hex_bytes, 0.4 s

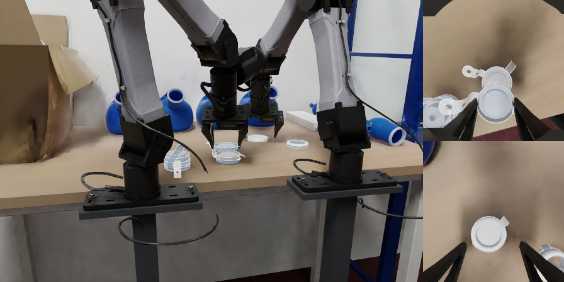R 150 251 1012, 8 92 38, 99 -3 -13, 90. L 35 221 792, 5 93 36, 100 -2 -9, 60. Camera 276, 0 26 96, 100 0 0

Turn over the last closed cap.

7FB7FD7FB80380280E0617FA7FA8058008077FD743
